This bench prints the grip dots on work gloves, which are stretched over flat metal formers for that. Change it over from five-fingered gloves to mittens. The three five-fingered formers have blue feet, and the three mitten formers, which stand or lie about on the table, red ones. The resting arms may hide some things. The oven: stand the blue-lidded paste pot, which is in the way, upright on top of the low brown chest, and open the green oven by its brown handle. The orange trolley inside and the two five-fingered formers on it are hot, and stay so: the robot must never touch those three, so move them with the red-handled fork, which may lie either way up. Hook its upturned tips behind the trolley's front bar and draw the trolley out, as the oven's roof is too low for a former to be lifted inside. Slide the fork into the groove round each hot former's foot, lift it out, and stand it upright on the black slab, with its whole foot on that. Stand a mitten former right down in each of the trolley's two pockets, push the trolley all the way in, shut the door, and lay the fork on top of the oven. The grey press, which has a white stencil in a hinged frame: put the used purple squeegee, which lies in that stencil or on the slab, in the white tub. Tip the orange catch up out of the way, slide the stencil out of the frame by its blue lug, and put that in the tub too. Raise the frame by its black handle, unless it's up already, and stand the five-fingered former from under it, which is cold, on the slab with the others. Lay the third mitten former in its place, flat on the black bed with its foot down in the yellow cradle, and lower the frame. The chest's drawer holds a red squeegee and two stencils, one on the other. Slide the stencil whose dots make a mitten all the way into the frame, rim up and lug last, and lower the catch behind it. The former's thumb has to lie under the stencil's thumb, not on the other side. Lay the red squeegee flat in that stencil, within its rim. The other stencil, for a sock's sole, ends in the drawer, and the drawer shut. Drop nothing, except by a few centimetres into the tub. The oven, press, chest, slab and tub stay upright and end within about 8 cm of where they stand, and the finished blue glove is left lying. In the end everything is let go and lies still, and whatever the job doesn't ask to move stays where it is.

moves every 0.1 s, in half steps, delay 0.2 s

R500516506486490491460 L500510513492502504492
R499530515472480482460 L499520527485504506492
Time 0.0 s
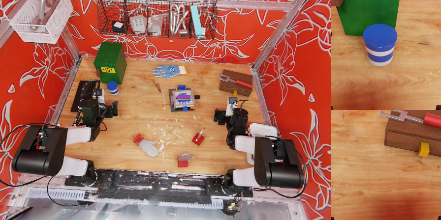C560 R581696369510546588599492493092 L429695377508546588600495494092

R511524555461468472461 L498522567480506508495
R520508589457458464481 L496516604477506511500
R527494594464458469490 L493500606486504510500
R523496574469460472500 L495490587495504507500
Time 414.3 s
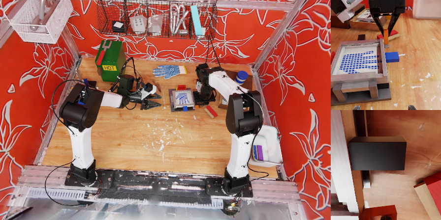C560 R549703375499600499600502508000 L498691376597526499499502400043

L501506490496504501500
L501506490496504499500
R503486486497496497500 L501506490494504498500
R505472472491496497500 L501504490496504499500
R505450472491496497500 L501504490496504499500
R503428478492496497500 L501504490496504499500
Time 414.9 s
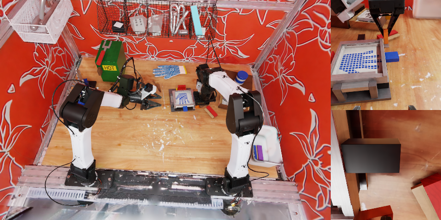C560 R550703375500600499600500508000 L498691376597526499499502400043

R501432490500496500500 L501504490496504499500
R500448494 L501504490496504499500
R500466494503496499500 L501504490
R498474499504498499500 L501504492
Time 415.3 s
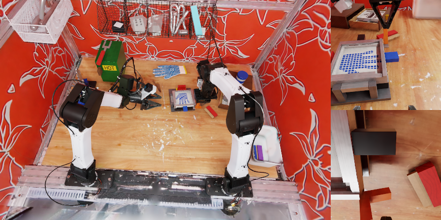C560 R550697375500600497600500509000 L498691375597526499498502400043

R497476503 L500506494
R497478501 L499506496
R499478502 L499506496
R499482497 L499504496
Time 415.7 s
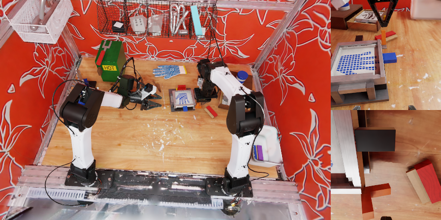C560 R550695375500600498600500509000 L498691375597525498497502400043

R499482497 L499504496
R499482497 L499504496
R501482498 L499504496
R499482496 L499504496
R499484496 L499504496
R499484496 L499504496
R499484496 L499504496
R499482496 L499504497
R499484496 L499504497
R501484496 L499504497
R501484496 L499504497
R501484498 L499504497
R499482485496502499500 L499504497
R497478472491506497500 L499504497
R459454471492506499540
R424432476497508501540
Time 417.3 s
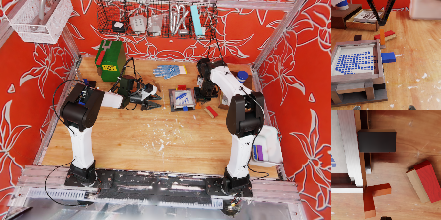C560 R550694375500600499600500509000 L498691374597525497497501400043

R414452485503506503526
R429492484501506503500
R459528484496508501500
R475534492496508499500
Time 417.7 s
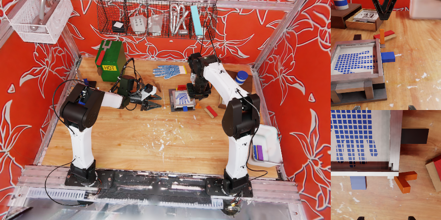C560 R538685374499600502599500510039 L498691374597525497497501400043

R479532499498508499500
R478530501500506500500
R479532499
R485536495496502501500
